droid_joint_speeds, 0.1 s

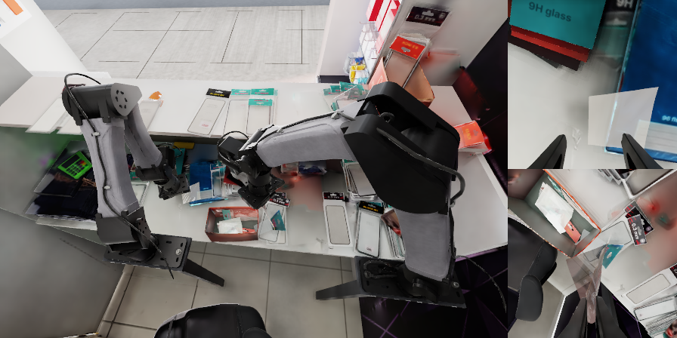R joints 63 122 80 -47 0 12, 171 38 -108, 0 2 -100, 78 -63 -1, 9. L joints 12 139 35 28 -3 -15, 259 378 -285, 20 10 -97, 44 -90 0, 55. Camera -83 -8 474, 52 11 -84, 12 -99 -6

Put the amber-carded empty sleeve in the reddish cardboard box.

[0.15, 0.36, 0.74, -0.36, 0.00, -0.53, 1.00, 0.00, 0.00, 0.00, 0.00, 0.00, 0.00, 0.39]
